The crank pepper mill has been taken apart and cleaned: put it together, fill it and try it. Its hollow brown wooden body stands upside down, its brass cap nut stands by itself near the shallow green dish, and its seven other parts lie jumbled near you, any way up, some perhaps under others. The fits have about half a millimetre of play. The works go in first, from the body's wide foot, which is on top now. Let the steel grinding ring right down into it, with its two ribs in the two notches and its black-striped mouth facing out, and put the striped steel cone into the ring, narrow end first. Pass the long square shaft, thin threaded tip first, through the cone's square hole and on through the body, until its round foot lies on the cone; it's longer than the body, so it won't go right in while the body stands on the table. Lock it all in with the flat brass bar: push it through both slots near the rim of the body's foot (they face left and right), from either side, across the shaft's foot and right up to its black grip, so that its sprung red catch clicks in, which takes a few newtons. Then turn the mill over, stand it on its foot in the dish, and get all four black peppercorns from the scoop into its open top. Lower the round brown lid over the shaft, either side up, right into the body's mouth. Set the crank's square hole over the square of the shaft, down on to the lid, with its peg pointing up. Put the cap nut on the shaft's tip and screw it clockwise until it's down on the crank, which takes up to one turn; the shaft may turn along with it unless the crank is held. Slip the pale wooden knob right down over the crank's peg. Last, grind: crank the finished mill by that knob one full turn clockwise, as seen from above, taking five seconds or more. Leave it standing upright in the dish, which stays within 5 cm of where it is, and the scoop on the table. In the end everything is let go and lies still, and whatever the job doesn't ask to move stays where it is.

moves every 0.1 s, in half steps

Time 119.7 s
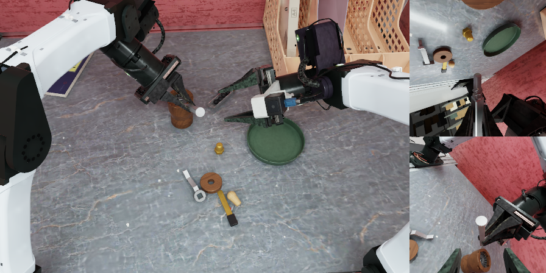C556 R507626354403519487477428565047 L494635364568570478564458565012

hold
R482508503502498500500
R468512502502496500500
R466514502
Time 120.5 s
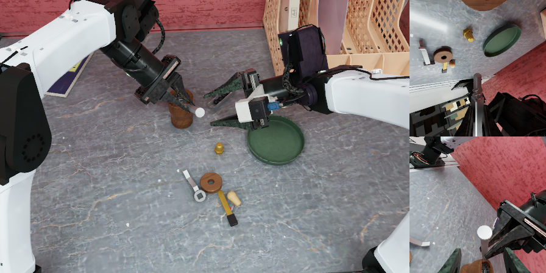C556 R500628354403519483475428564047 L494635364568570478564458565012

R480502505
R480504503
R478504501
R478506501
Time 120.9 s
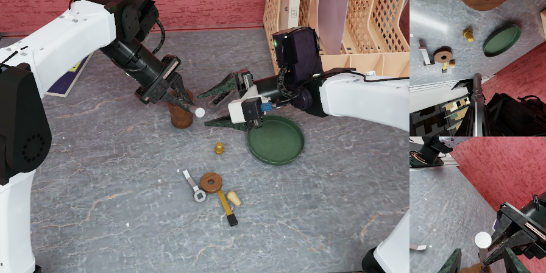C556 R497628354403519483475427564047 L494635364568570478564458565012

R482504501
R488504503
R492504504
R494502504
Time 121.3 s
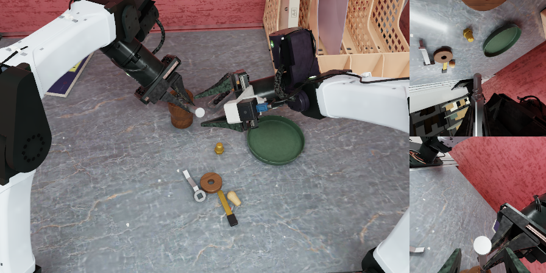C556 R496629354403519484475427564047 L494635364568570478564458565012

R494502502
R494502502
R496502502
hold
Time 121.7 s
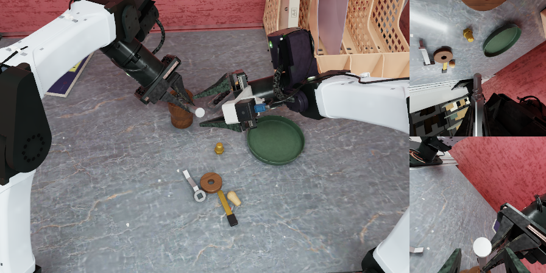C556 R496629354403520484475427564047 L494635364568570478564458565012

hold
hold
hold
hold
R500498500502500500460
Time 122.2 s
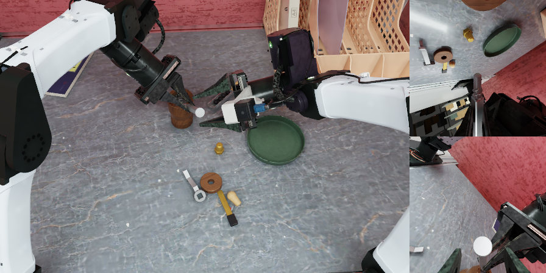C556 R496629354403520485475427564038 L494635364568570478564458564012

R500498500502500500460
R500498500502500500473
R500498498500500500491
R500498498500500500492
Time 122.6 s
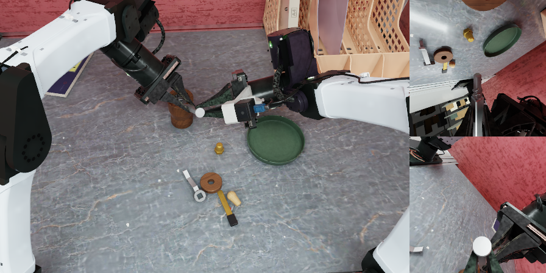C556 R496629354403520485475427563009 L494635364568570478564459565012

R500500498500500500492
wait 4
L500500500500500500514
L500500500500500500514
L500500500500500500512
hold
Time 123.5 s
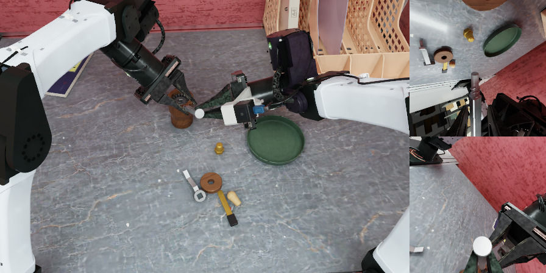C556 R495629354403520485475427564009 L494635364568570478564459565024

hold
R500496500
R500496502
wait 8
R500496502
hold
hold
R500496502
hold
hold
hold
hold
hold
R523490513484504495491 L482482505
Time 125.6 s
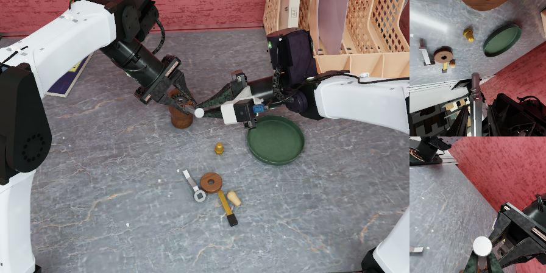C556 R495629354403520485475428564010 L494635364568570477564459564024

R547478526468508492491 L463462512
R531462564445514485491 L457456516520508495506
R506460590427518480491 L449462516541514490505
R466476614413520476491 L443486509555522489511
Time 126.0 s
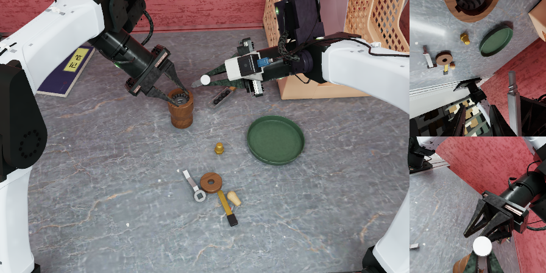C556 R497618367403521488477442578010 L488632366569569481565451559031

R440500613401520473491 L451482510573528484508
R437546591393522469491 L459480526589532478513
R441576569391524467491 L460484538597532477509
R462600530413518472491 L462496548601534475512
